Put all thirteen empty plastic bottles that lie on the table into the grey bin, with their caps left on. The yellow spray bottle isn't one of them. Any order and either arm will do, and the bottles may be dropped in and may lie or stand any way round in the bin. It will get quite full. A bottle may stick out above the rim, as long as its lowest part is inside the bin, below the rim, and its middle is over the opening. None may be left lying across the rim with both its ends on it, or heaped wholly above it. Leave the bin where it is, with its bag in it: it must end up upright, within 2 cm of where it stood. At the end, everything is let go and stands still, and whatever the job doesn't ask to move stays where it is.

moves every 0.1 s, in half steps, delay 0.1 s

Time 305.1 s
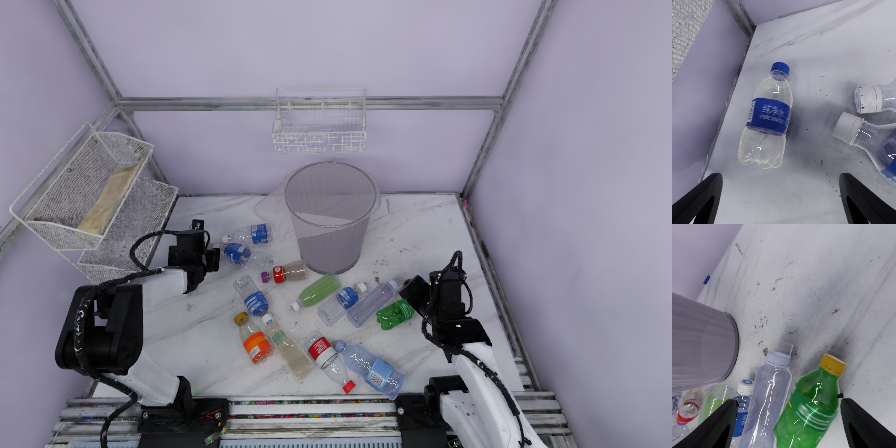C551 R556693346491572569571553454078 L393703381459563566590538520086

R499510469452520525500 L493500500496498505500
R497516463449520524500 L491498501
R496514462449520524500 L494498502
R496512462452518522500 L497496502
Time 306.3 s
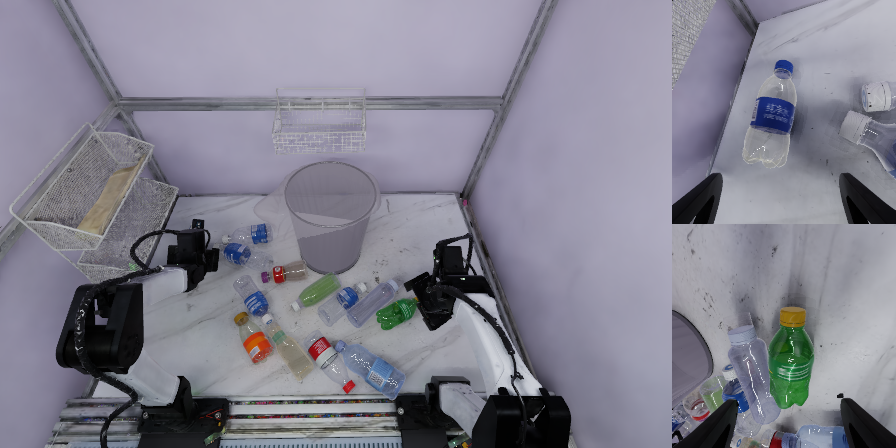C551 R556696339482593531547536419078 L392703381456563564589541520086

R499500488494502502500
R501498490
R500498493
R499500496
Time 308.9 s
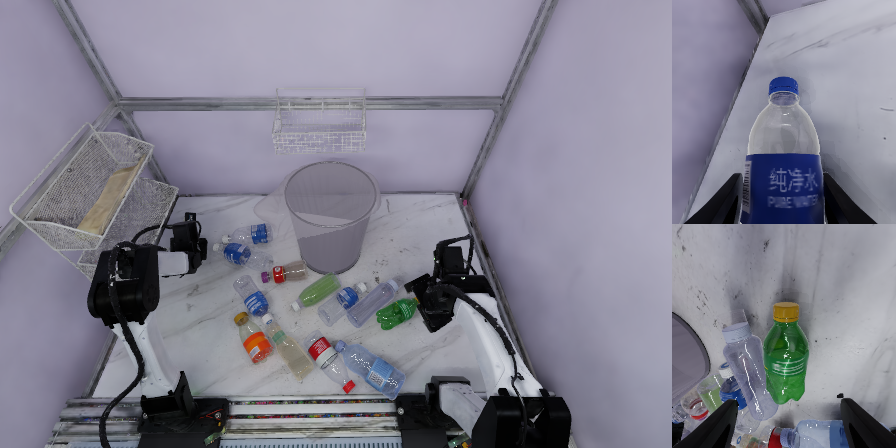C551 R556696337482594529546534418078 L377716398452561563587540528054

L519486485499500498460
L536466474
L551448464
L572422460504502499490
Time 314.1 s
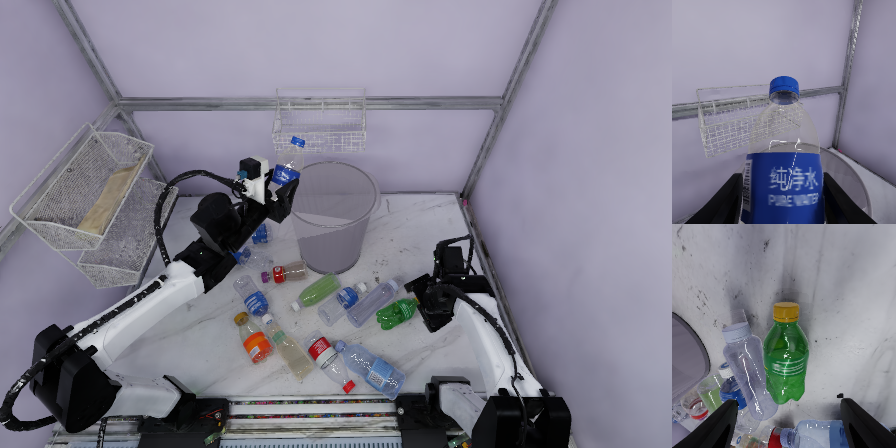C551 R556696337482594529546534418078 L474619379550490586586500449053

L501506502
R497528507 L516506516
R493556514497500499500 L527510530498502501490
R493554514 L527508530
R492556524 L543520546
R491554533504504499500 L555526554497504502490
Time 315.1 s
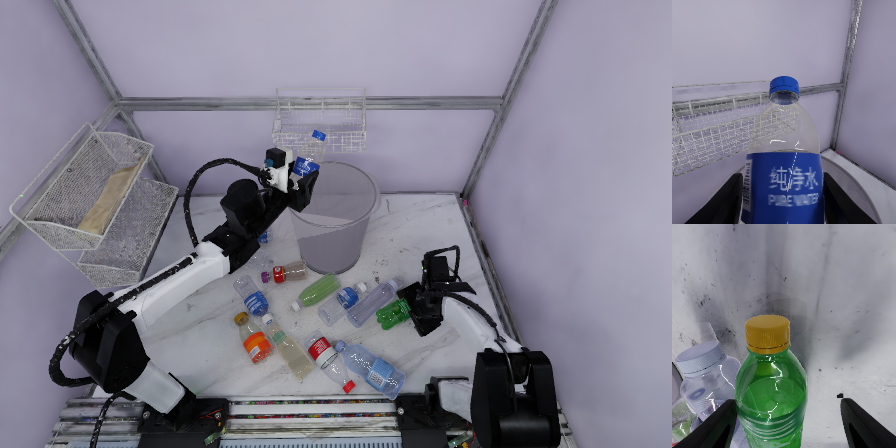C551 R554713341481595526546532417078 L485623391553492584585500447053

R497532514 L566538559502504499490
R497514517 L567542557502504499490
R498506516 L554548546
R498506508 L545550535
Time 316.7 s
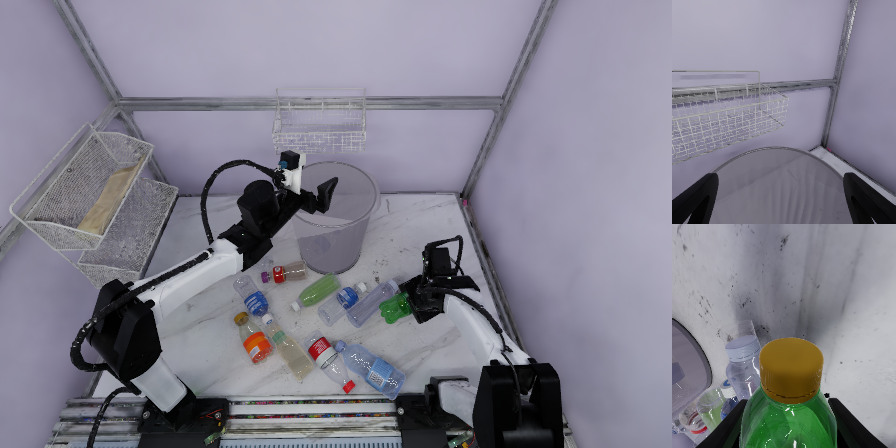C551 R553702344481592534546538420058 L490627390556496583583494444093

R495408511527480489490 L437594453440486507500
R492404520533476488490 L434602455435484507500
R486402526538474484490 L432604456434482506500
R484402530542472484490 L428608454431480505500
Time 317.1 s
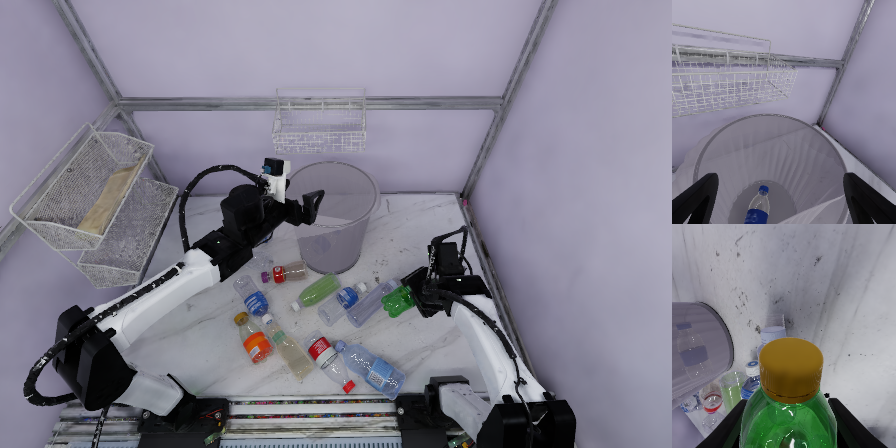C551 R552689346481588544554546430058 L482631382553515584585482450093

R483400535545472482490 L429612451431478505500
R482396541548472482490 L428616449431476505500
R479390548553472482490 L430618448432474507500
R477384552555472482490 L430618448432474507500
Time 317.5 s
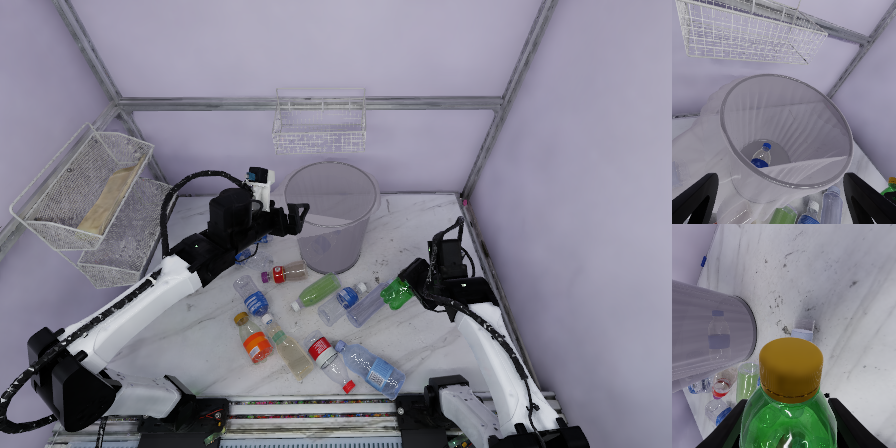C551 R549678348480581556567553447058 L474640374547536581587468463093

R475382553559472480490 L430620448433474508500
R472376555560472479490 L431618450435472510500
R471374553560472479490 L433616451436472509500
R469370554563474480490 L437614448437472510500
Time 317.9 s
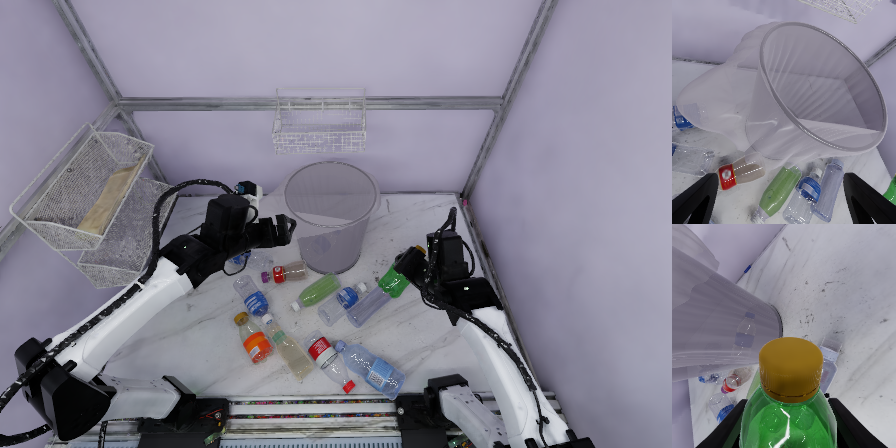C551 R545667353477570568578555469058 L465652368538558572591462483093

R468366553563474480490 L439612452439470509500
R467364551565474478490 L442614452440470511500
R466360549565476478490 L444618456438470512500
R466360549565478478490 L445626457438470515500
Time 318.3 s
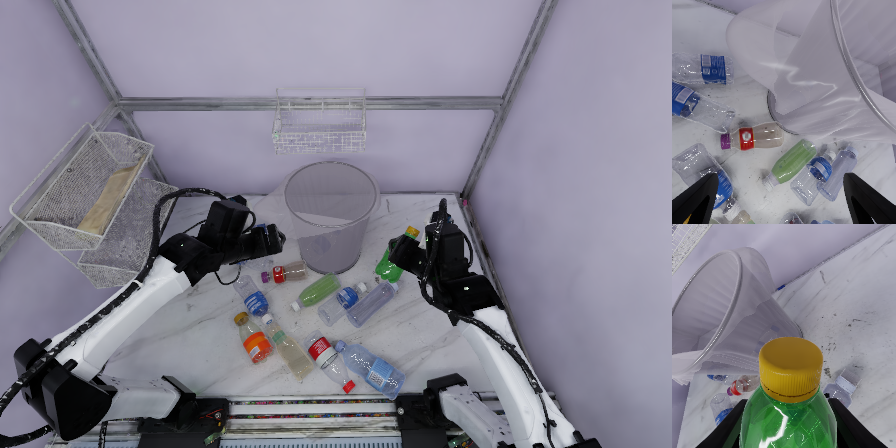C551 R541655358473556579586551493058 L458662363528573562592461504093

R463362546565478478490 L447630456438472515500
R462362544565480478490 L447626453438472515500
R463360542565480478490 L449624452441472515500
R461358538563482480490 L450626449439472517500
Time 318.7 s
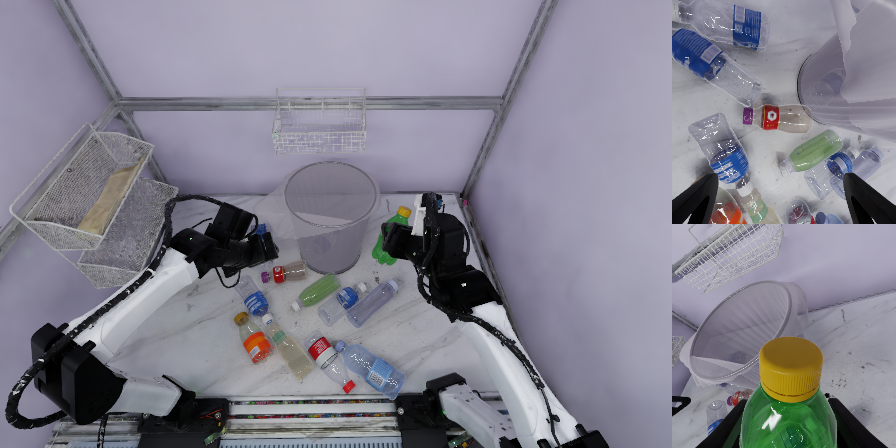C551 R535644364468541585591540514058 L452675360519586547591467524093

R463360534563484480490 L453618447442472517500
R464362529562486481490 L453608447443474516500
R467368527560488482490 L460588450448474513500
R471374522557490484490 L465572454453476512500
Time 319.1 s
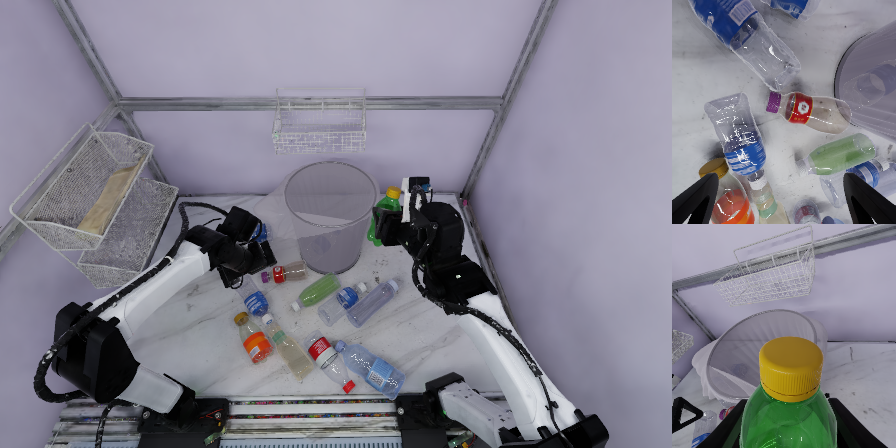C551 R530632368464527589592524530058 L448687358511594531588476541093

R479392516547492491490 L471554457460482512500
R483398511543494493490 L476542461464484512500
R484402508542494494490 L477534465466484511500
R482406505538494496490 L476534468468484509500
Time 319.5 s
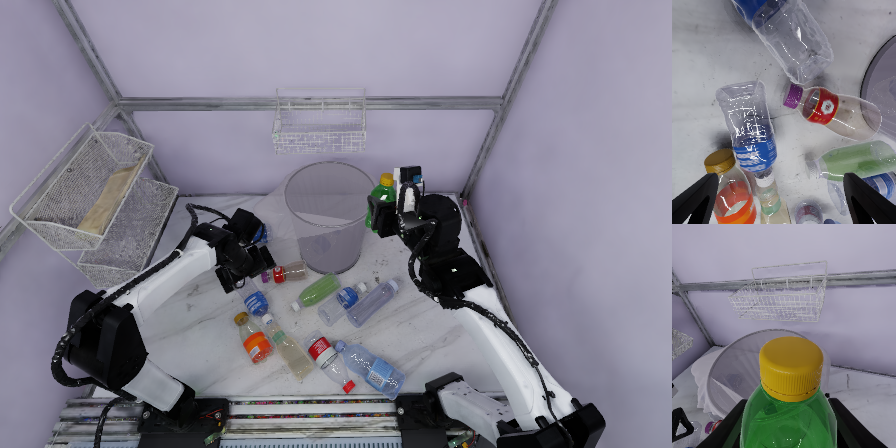C551 R527626371461518590592512537058 L446691356508597521585482550093

R483410504537494497490 L474538464466484511500
R485414503534494497490 L475540462464484512500
R488420501531496499490 L476536463466486511500
R489426498528496503490 L476538463466486511500
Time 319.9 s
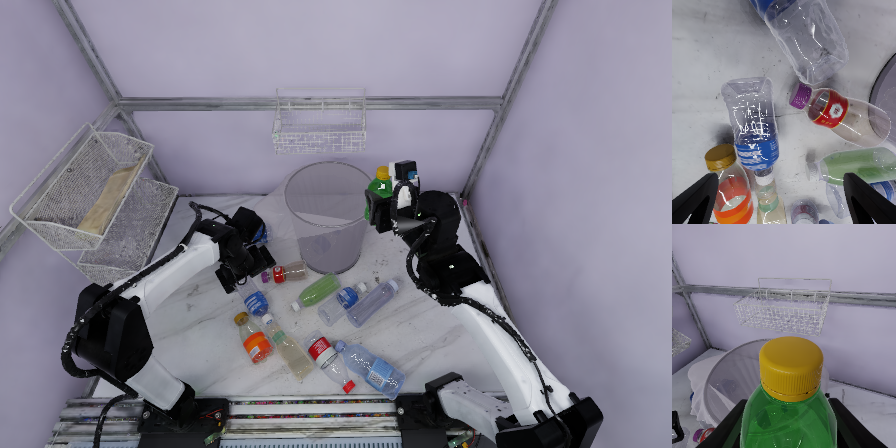C551 R525622373460513591592503540058 L445693356507599516581486557093

R492432496523496506490 L473538460466486511500
R492436496522498507490 L473540460467486512500
R495440496520498508490 L473540460467488512500
R495440496520498508490 L475534462472490512500
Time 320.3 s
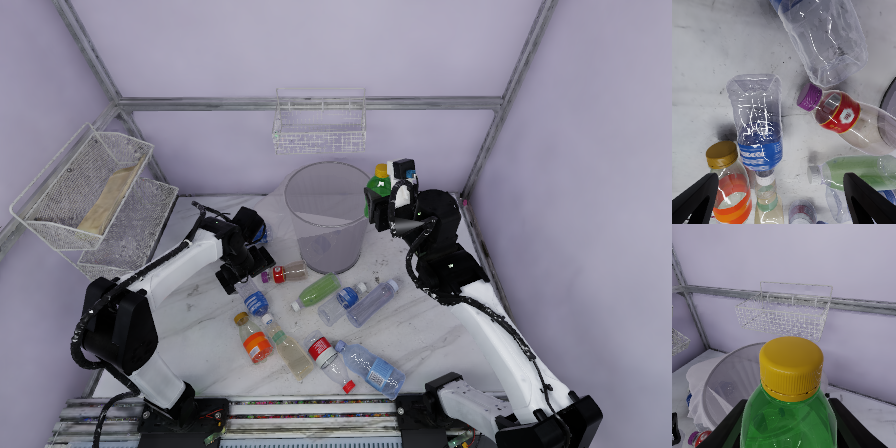C551 R524620373460511591591501541058 L444695355506599510578489561093

R496444498517498508490 L476530463473494511500
R498458497513498506490 L478524464475496509500
R496478498507498503490 L478524464476496511500
L480524466476496511500
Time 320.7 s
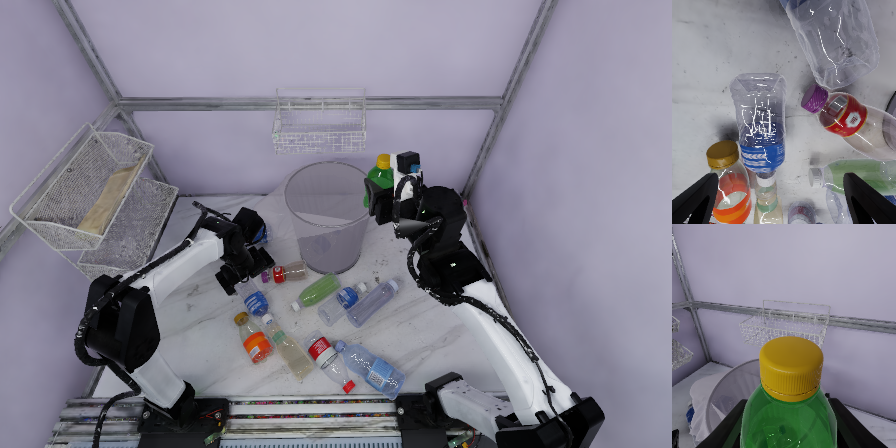C551 R524613372459502591591500541058 L444696355505599509577490563093

R497506499 L480526466476496511500
R500506500 L481522467479498509500
R500506500 L484512472486498507500
R500506500 L489504481491500504500
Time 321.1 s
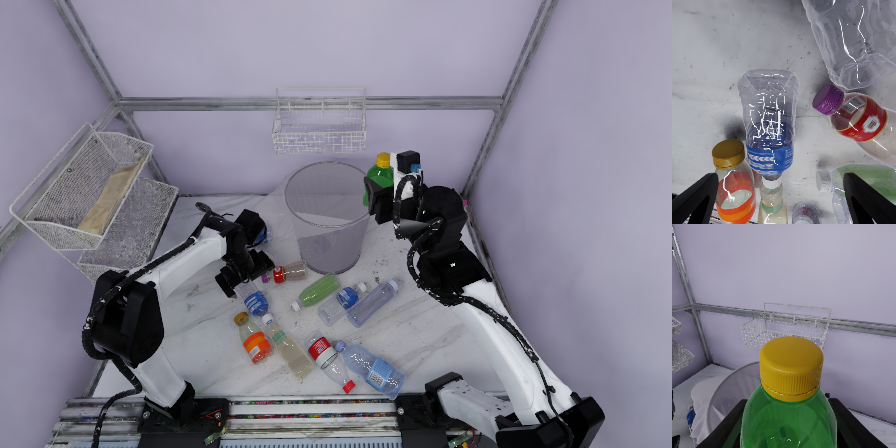C551 R524612372459501591591500541058 L443699353503600502576496565093

R501506502 L493504486493500504500
R501506502 L494502492
R501506502 L498502497
R501506502
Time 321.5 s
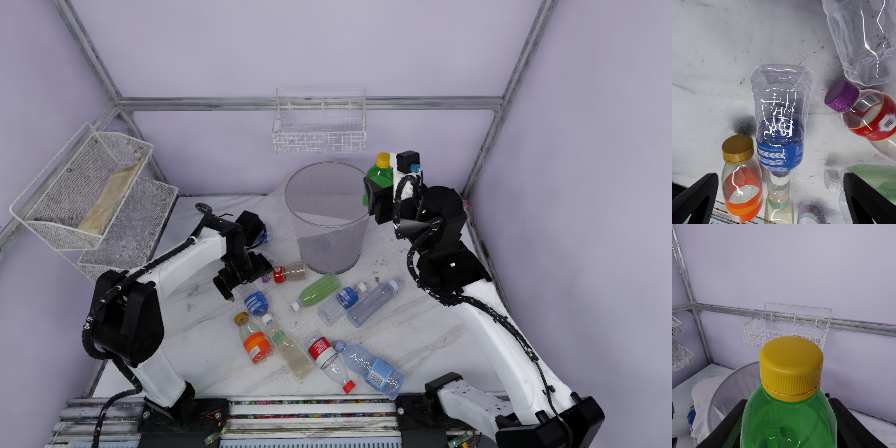C551 R524612372458501591591500542058 L442699351501600499576500565093

R503504501
R503504501
R503504501
hold
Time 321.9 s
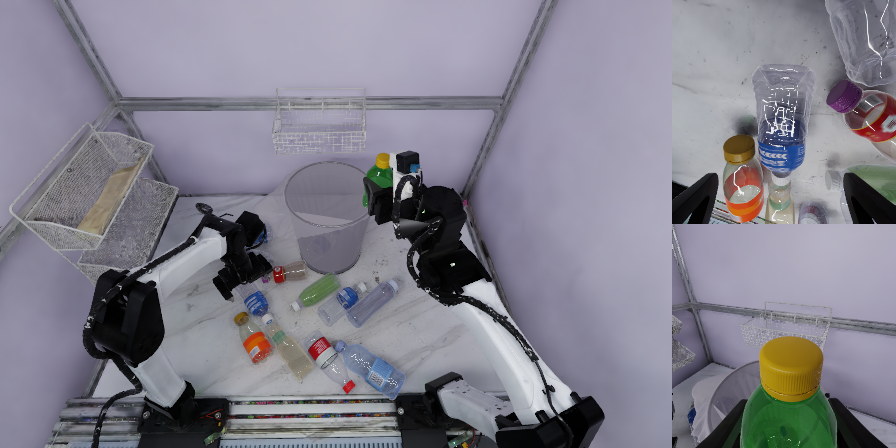C551 R524613372458502591591500542058 L442699351501600498576501565093

hold
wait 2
R491498518 L499524498
R481496537 L497548495
R471496560 L496572491497502499500
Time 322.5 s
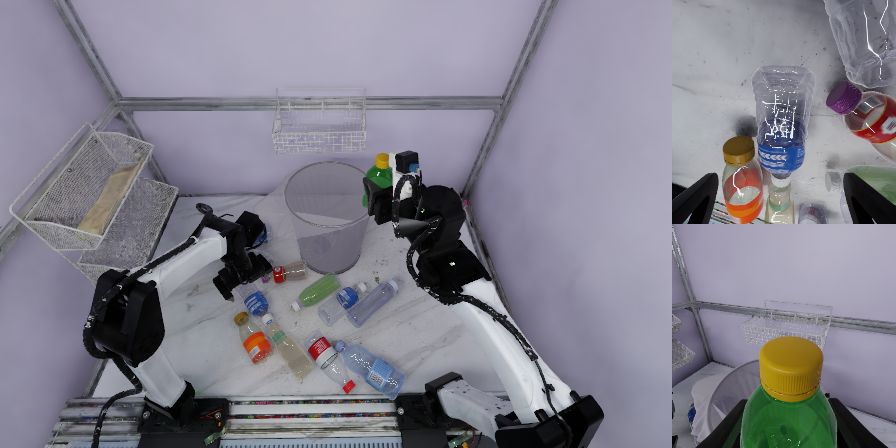C551 R523613373458503591591501542058 L441700351500600499576501565093

R466494571 L496582491
R463490575507500503490 L500584500
R461484574509500503490 L501582504
R459484573511500505490 L501566509505502497500
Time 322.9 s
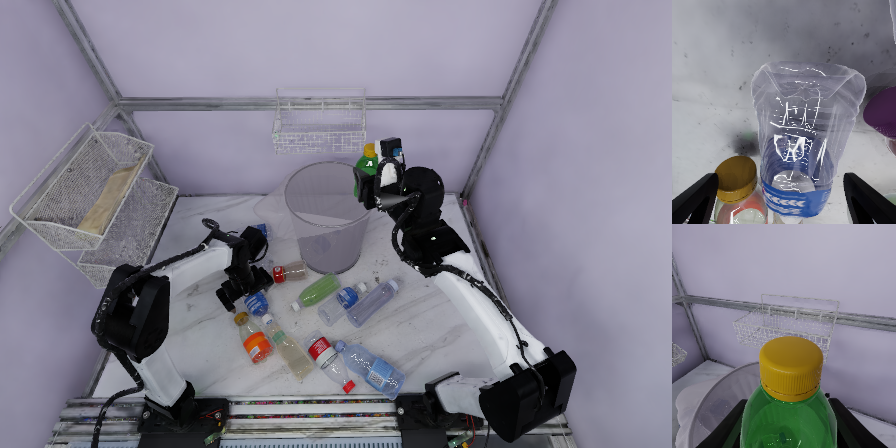C551 R518616386458507591591501542058 L440713347499600495576504565093

R459486573511500505490 L502550513506502498500
R461492572511500505490 L502530513506502498500
R461496572511500505490 L499518510506502498500
R462506569509500503490 L498512504
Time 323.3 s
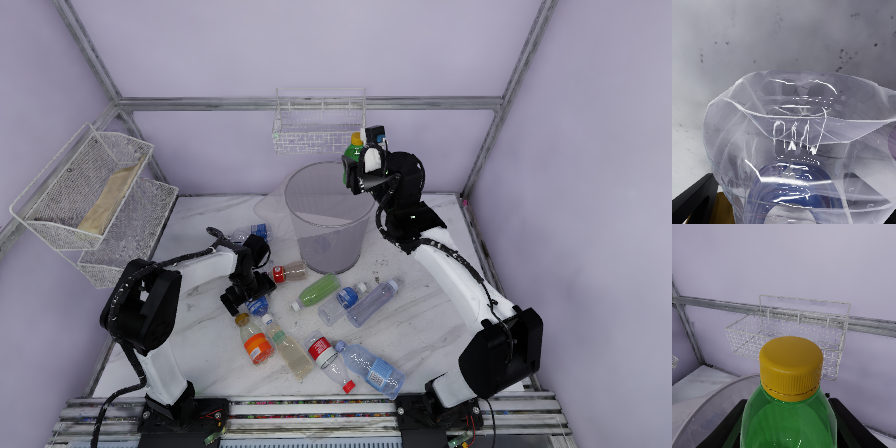C551 R512619399458507590591501542058 L441720348500600496576503565093

R462512566509500503490 L497508499
R469528554509500503490 L496506498500502500460
R474540544511500505490 L495506496499502498460
R482542524511500505490 L496502498499502498460
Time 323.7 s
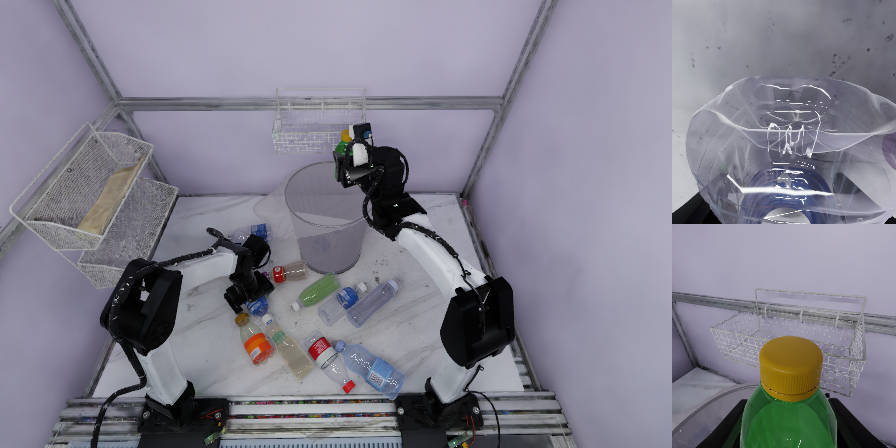C551 R507625409457507590590501543058 L441721349500600498576501565066

R489546509509500503490 L496502498500502500460
R493534500507500503536 L498484501502502499460
R493516500507500503536 L499468506503502498460
R493500497507500503531 L501440504503502498460
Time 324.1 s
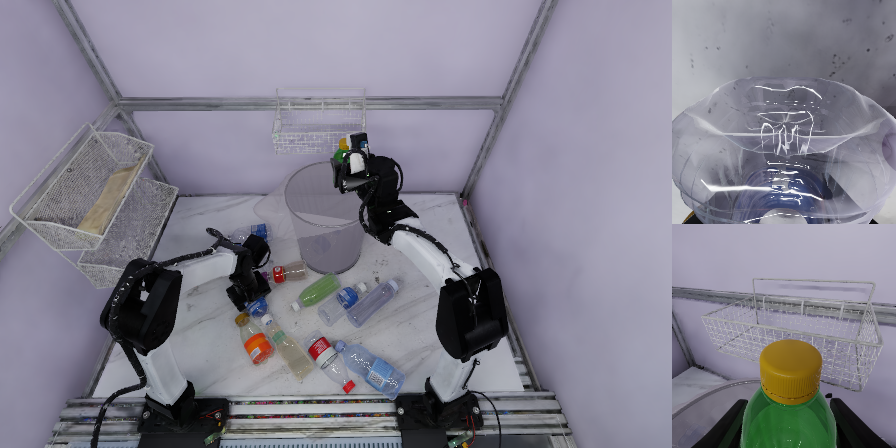C551 R506632412457505590590500543077 L441721349500600498576501565054

R496500493 L501412504
R503496479 L501390512513504494490
R509488467 L498380508521508491490
R513484443497500499500 L499384506525512491490
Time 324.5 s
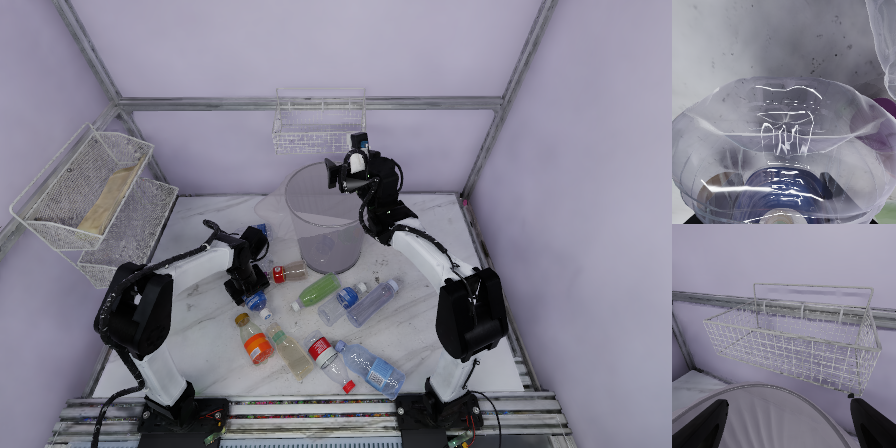C551 R506632411457504590590500543093 L441712351501600500576499565054

R517476424495498496500 L503388508528516488490
R518486408490496492500 L511392519536520488490
R518504404483496489500 L517392525540524488490
R514532406477494484500 L522390529545526489490
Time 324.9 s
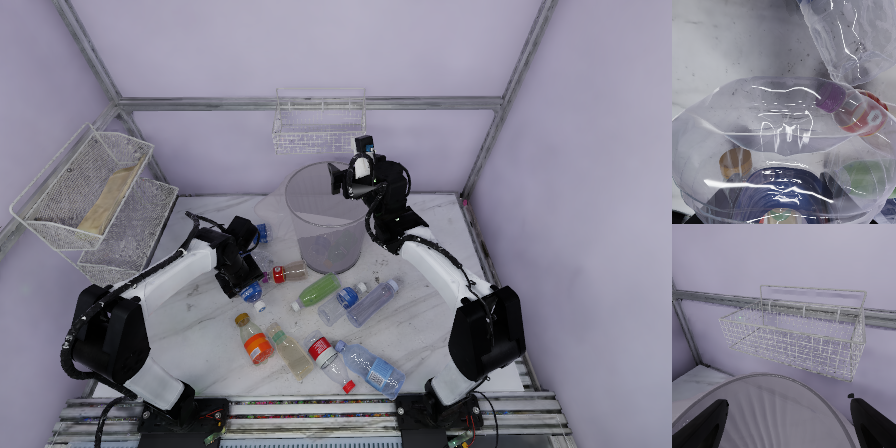C551 R508627401456506590590500544093 L441697351506599513580488559054

R511552408471492481500 L527388537550528488490
R509566410468490478500 L530386542554530491490
R511570408466490477500 L537382548557532491490
R510574407466490477500 L542380552560532493490
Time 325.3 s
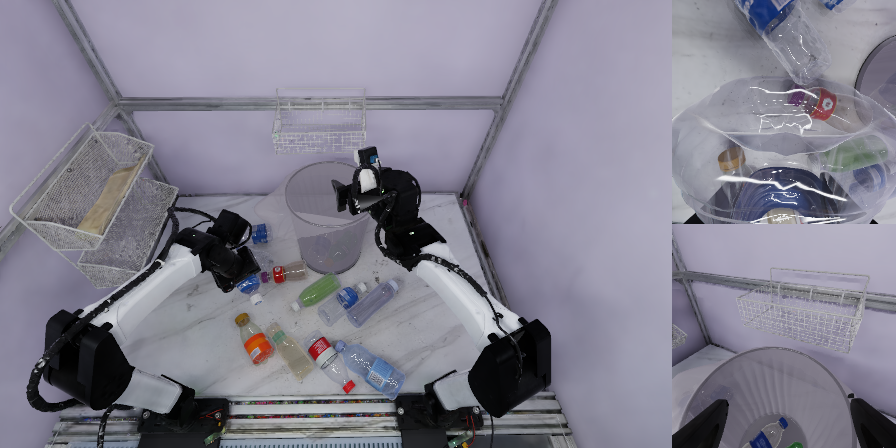C551 R511629388454518587588498547093 L443686354512595529585475546054

R508576408466488477500 L543376553563532494490
R508580408465488476500 L543372553566532494490
R509584410465486476500 L541368554568532493490
R511588411465486476500 L544362555569532495490
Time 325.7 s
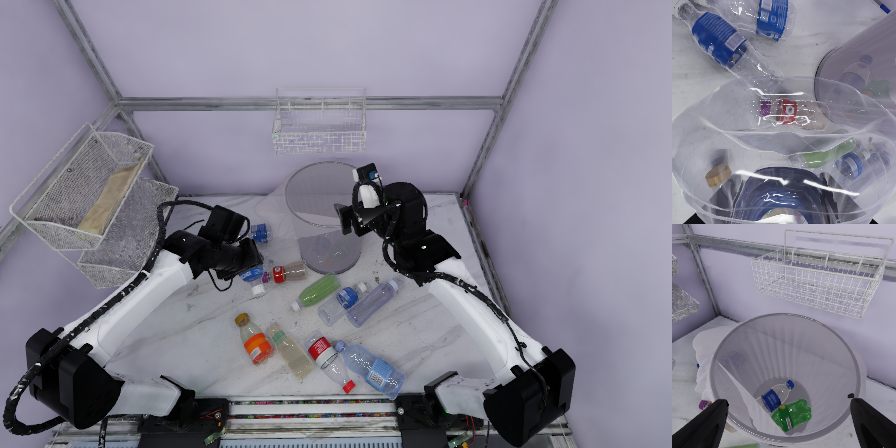C551 R512636375452533581585496552093 L447675358518587546590467527054

R511590411465486476500 L545358554570532494490
R511592411465486476500 L549352552572532496490
R508592411465484476500 L548348550574530496490
R511594411465484476500 L548342547575530498490
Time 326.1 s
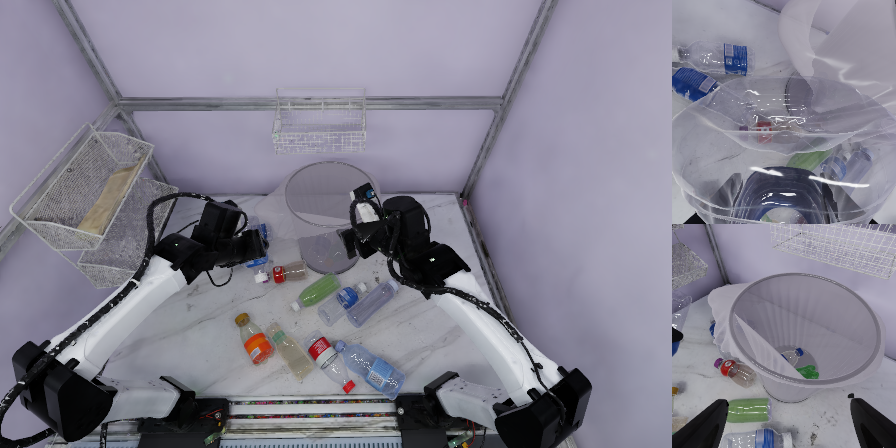C551 R513644364451549573582495558093 L452664363525575561593463506054

R509574434473488482500 L537364538562522495490
R510574436473488482500 L536358536563522497490
R511576433471488481500 L539350534567522496490
R512584420467486479500 L544336533573524497490
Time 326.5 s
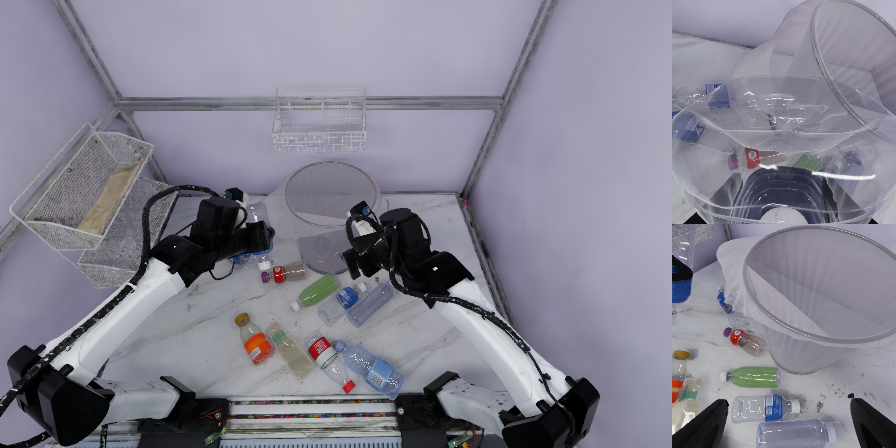C551 R514653355452561563578496563093 L457655368531564571594466489054

R510570436474488483500 L537352526563520494490
R513572433472488483500 L534344523566518494490
R516574430471488481500 L536340522569520495490
R511564440474490483500 L532354515560516493490
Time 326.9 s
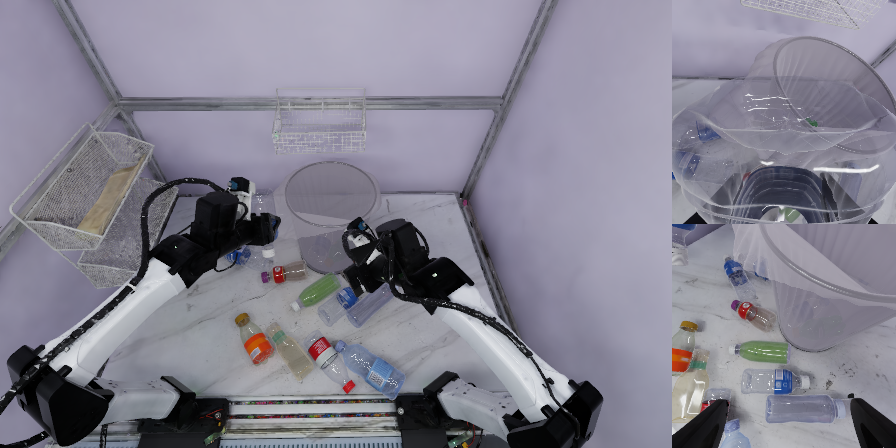C551 R515660347454570554574498567093 L461647371536551578593472475054

R515570432472488483500 L532346515563516494490
R518574430470488479500 L535340513566518494490
R517564438474490483500 L530356509559516494490
R519568432471488481500 L533354509560516493490
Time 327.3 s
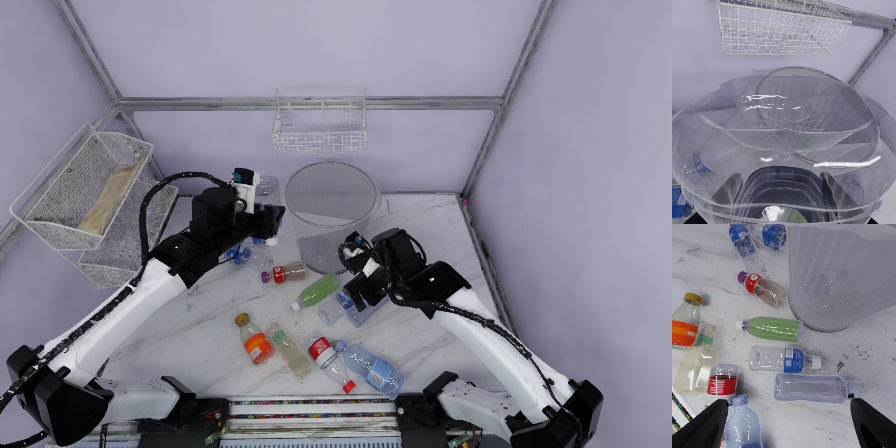C551 R516667340457579544571500571093 L465638374541538583591480464054

R523570427470488479500 L534358508562516495490
R529580413466484477500 L536358507563516497490
R532586407462484475500 L535358506563516497490
R537584404461484473500 L530366502560516496490
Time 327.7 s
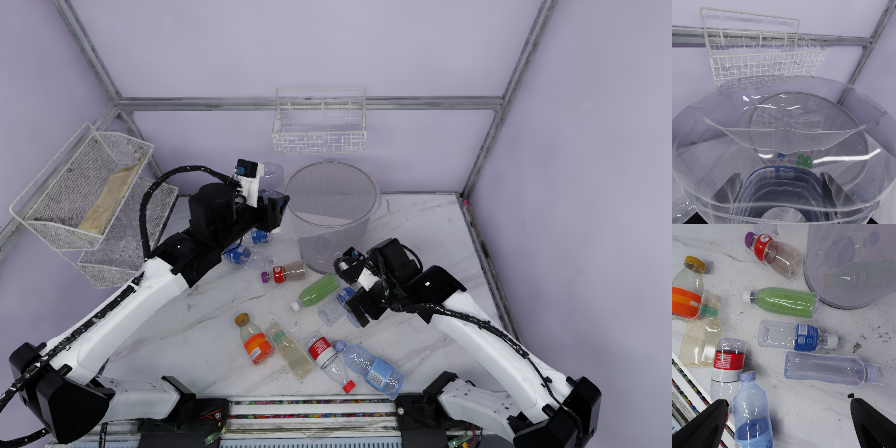C551 R518675332461586533567502574093 L468630376544526586590489457054

R537582404461484473500 L525374498554514495490
R539578404462486475500 L521386491546512493490
R542574407463486474500 L517398489539510491490
R535556426472490480500 L514406486534510489490
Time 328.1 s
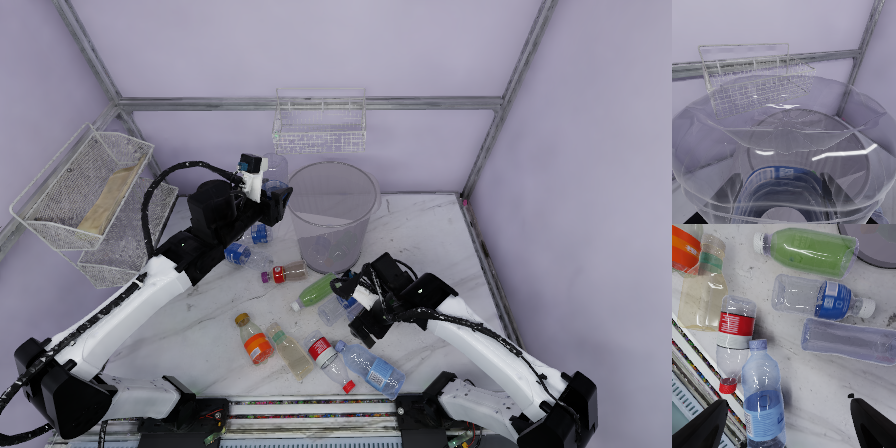C551 R521685322468593517562507578093 L470625378546517587588498453054

R534550432472490480500 L513412487530510487490
R534546436472492480500 L513416487528508488490
R533542442473492482500 L511418488526508488490
R531538446472492480500 L508424487524508489490
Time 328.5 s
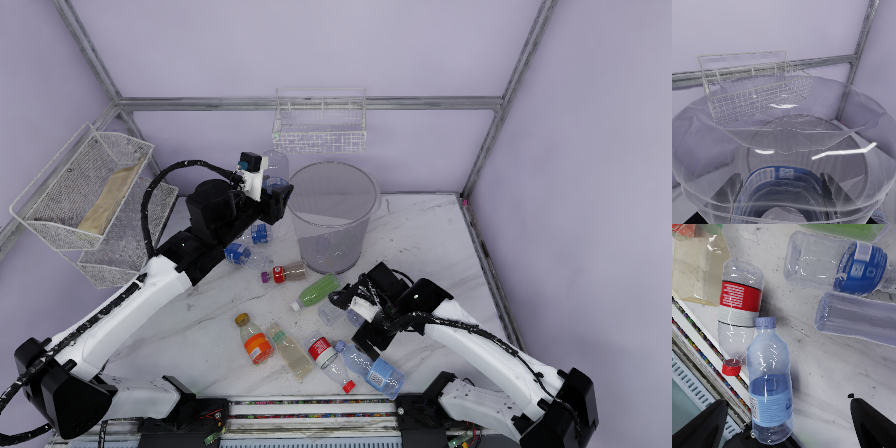C551 R523689316473596509560509580093 L471622377548513587588500452054

R529536450472492480500 L505436489519506489490
R529536447471490478500 L502460492513502494490
R529534447471490478500 L498476494507500496490
R531530448472492480500 L497486495
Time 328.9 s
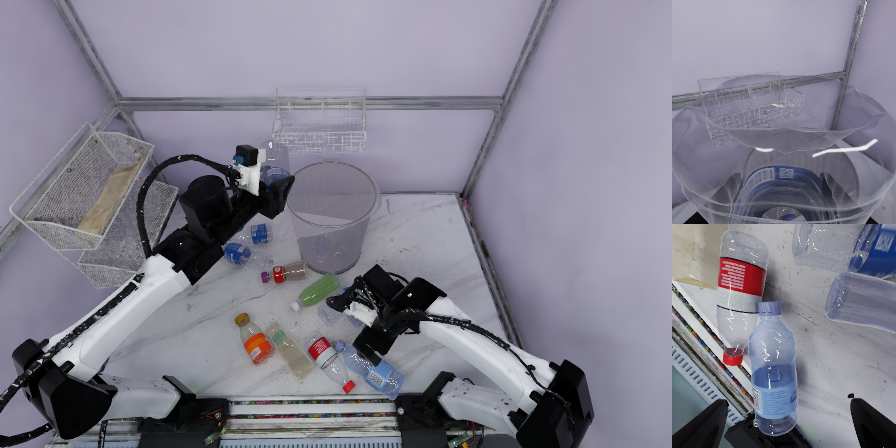C551 R524692313478598501558512581093 L472615377551505586586500449054

R532530450474492479500 L495492496
R532526450475492481500 L495494496
R531526448474492479500 L495496496
R532526450474494479500 L496498498
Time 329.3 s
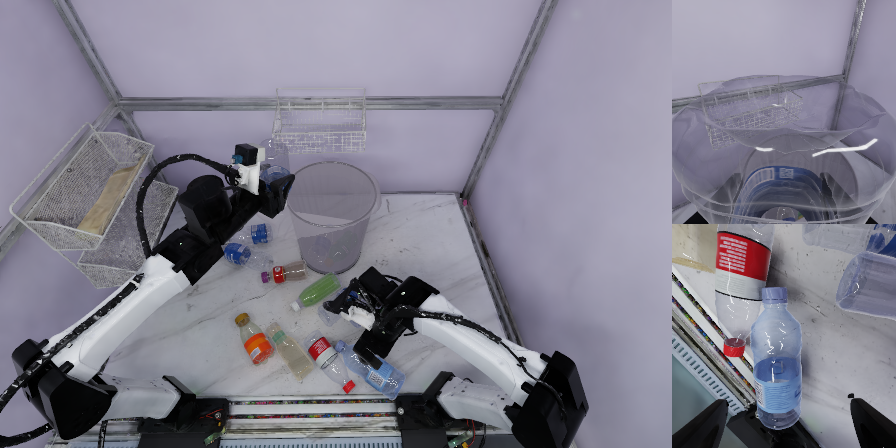C551 R525694310483598495557514581093 L472614376551503586586500449054

R529522454476494482500
R528518460481496486500
R526514463482496488500 L498504501
R526514463484498487500 L498504501
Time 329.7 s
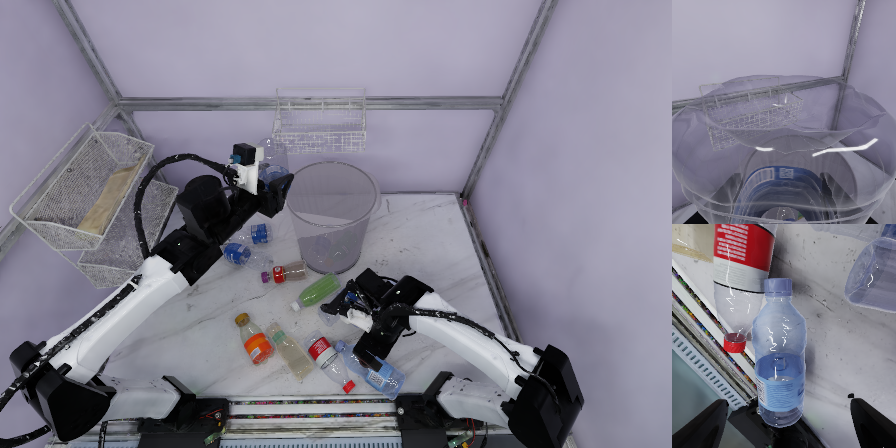C551 R526695309486599492556515582093 L472613376551502586586500449054

R526514463484498487500 L498504501
R526514463484498487500 L498504501
R525514469485498488500 L498504501
R518510476487500492500
R510506486492500496500
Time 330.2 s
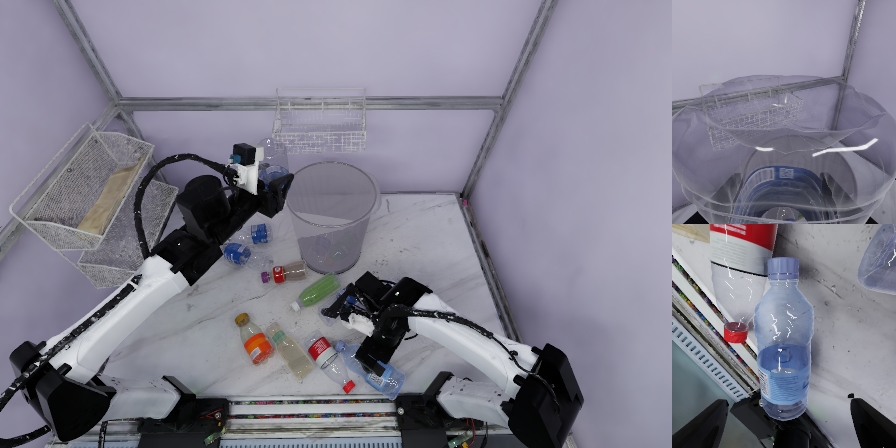C551 R528697306490599487556517581093 L472613376551502586586500449054

R506502494
hold
hold
hold
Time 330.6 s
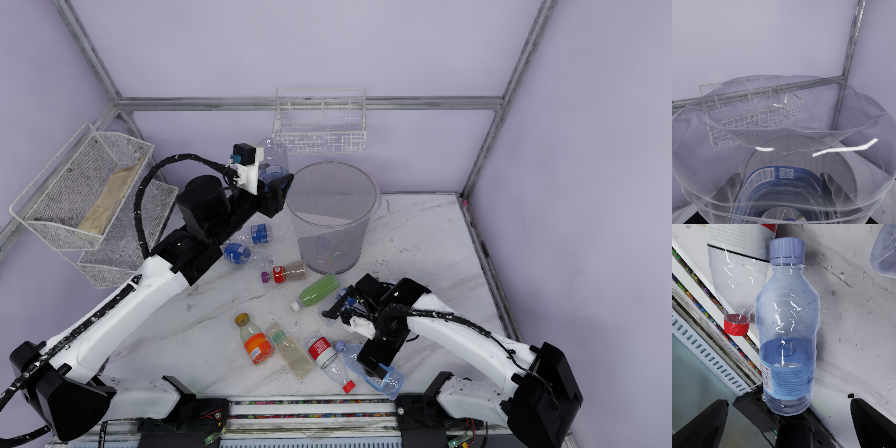C551 R529697304491598484556518581093 L472613376551503586586500449054

hold
hold
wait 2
R497526499 L512502514
R497552495 L523506528
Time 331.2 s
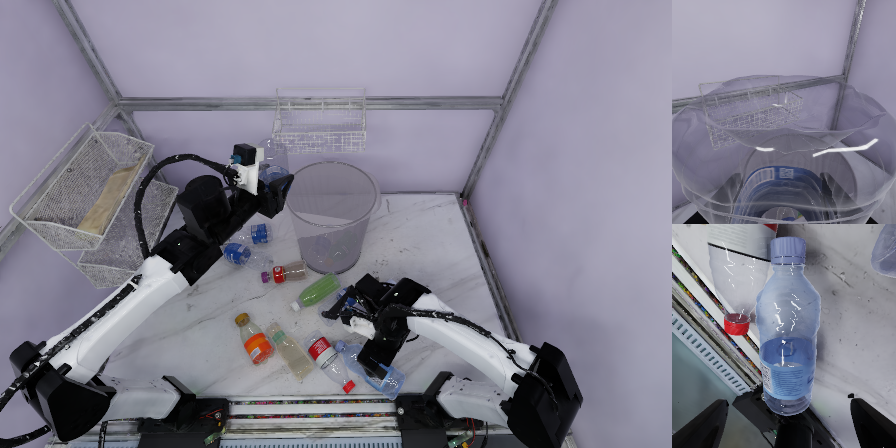C551 R529698304491598484555518581093 L472613376551503586586500449054

R496574493500500500500 L538512547500502500490
R489576498 L551526562
R479574502 L558536569498504501490
R478574503505502504500 L559534567
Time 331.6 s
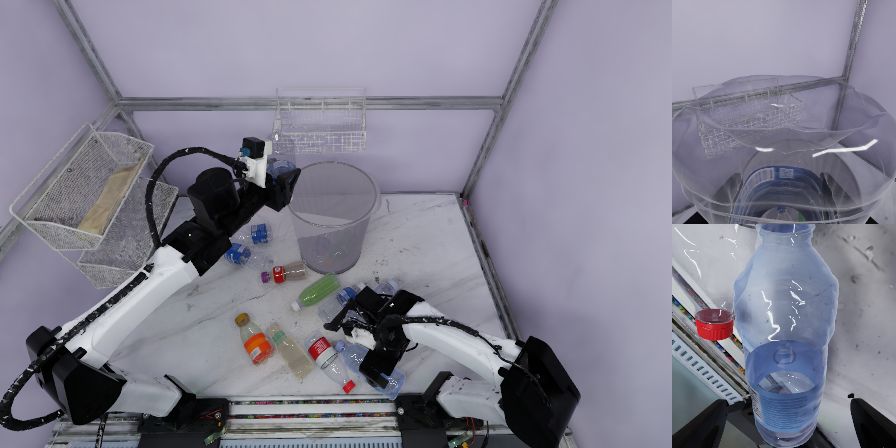C551 R531709301495598481555519581093 L476614382551504586586500449054

R477560506506504506500 L557526563504504499490
R477546508506504506500 L557522561506504498490
R476526511507504507500 L554528556506504498490
R479514512506504506500 L553538554506504498490
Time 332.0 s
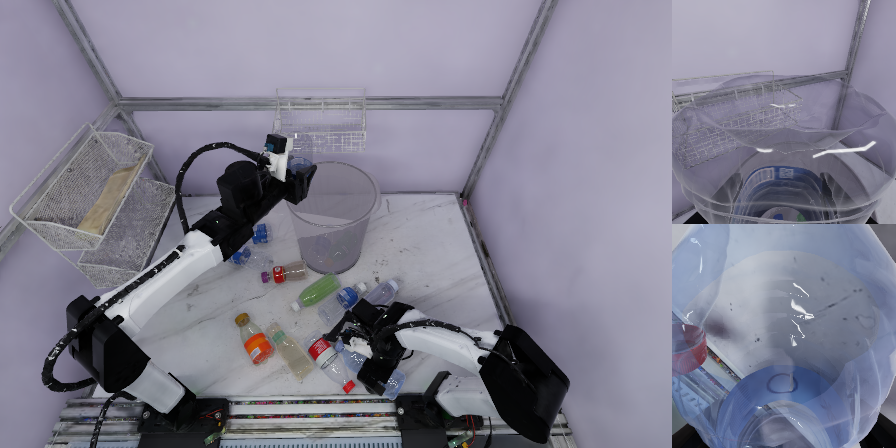C551 R530718300495598481555519581093 L484619391552505585585500448054

R484508508505504504500 L543554543
R489506505 L536564536
R494504502503502501460 L524562522
R497502502500502500460 L518570512
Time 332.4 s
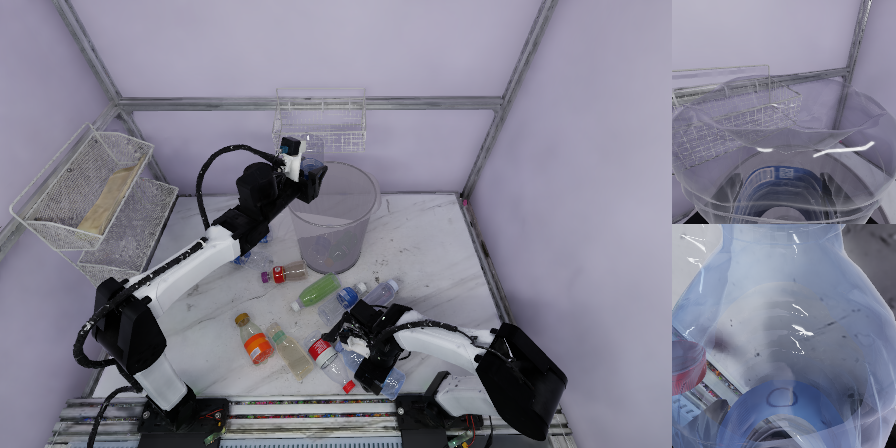C551 R529719301493598483555518582084 L489626397553504585585500447054

R495500503500502500460 L513560508503502501540
R494498506503502501460 L513544508501502502540
R491482508504502502460 L509528506501502502533
R489466512505502504460 L508526504
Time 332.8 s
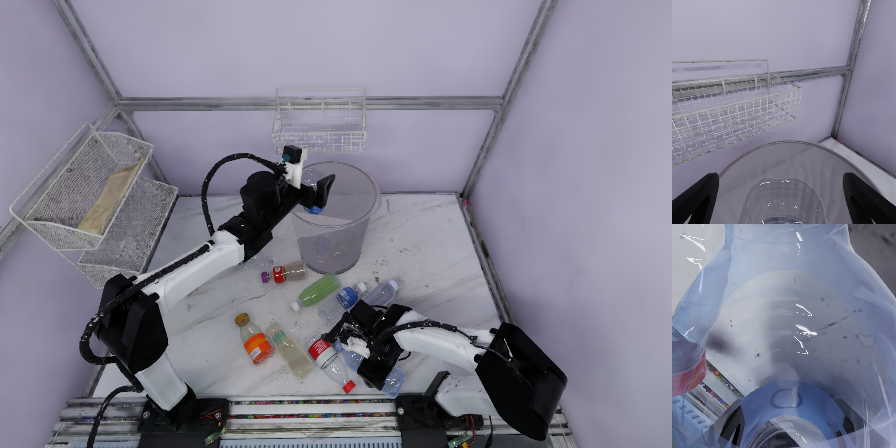C551 R529720301493598483555518582065 L490630397553502585585500447092

R490438514 L501520490
R492414517505502504490 L492510477
R497406521505504504490 L480510463496504508495
R506408520507506503490 L471502450496504512495
